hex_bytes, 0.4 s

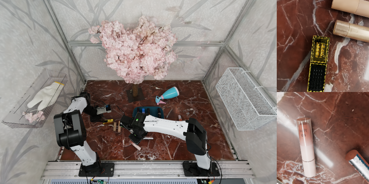R -4 791 271, -3 100 2, 68 1 74, 38. L -257 809 421, 38 93 5, 25 -4 -97, 39. Camera 889, 0 77 63, 100 0 0

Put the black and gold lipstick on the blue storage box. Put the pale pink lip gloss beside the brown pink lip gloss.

86277D8107F77DB79E9957767A87DE81087788F948
